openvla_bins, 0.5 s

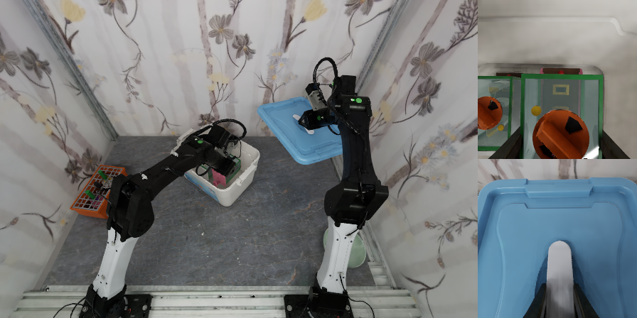R 242 -141 782, -33 -4 94, 91 -26 31, 26. L -54 31 859, 28 26 93, 79 48 -37, 66. Camera 803, 1 -63 -77

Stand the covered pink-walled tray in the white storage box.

128 128 128 128 128 128 0 127 138 141 129 128 128 135
